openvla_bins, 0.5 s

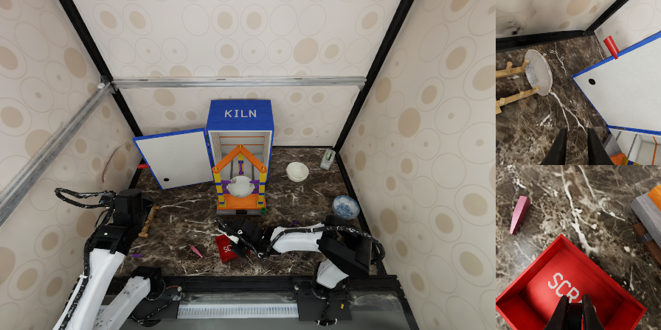R -62 310 851, -55 29 78, 45 -69 57, 12. L -384 137 764, -30 -20 93, 46 -89 -4, 21. Camera 907, 0 -64 -77

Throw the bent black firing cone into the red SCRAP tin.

128 128 128 128 128 127 19 128 128 128 128 128 128 58
